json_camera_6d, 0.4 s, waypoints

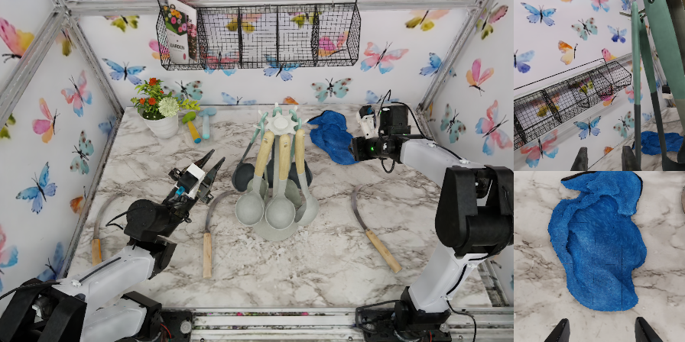R 310 -74 933, -17 -7 98, 97 -19 16, 49. L -91 -30 665, 60 -79 12, 79 61 2, 22. Camera 835, -2 -56 -83
{"right": {"position": [0.310, -0.074, 0.933], "rotation": [-0.175, -0.979, -0.100, 0.969, -0.190, 0.156], "gripper": 0.049}, "left": {"position": [-0.091, -0.030, 0.665], "rotation": [0.092, -0.084, -0.992, 0.793, 0.609, 0.022], "gripper": 0.022}}

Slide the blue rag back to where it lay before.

{"right": {"position": [0.312, -0.025, 0.983], "rotation": [-0.092, -0.990, 0.105, 0.995, -0.088, 0.046], "gripper": 0.049}, "left": {"position": [-0.091, -0.030, 0.665], "rotation": [0.091, -0.083, -0.992, 0.794, 0.608, 0.022], "gripper": 0.023}}
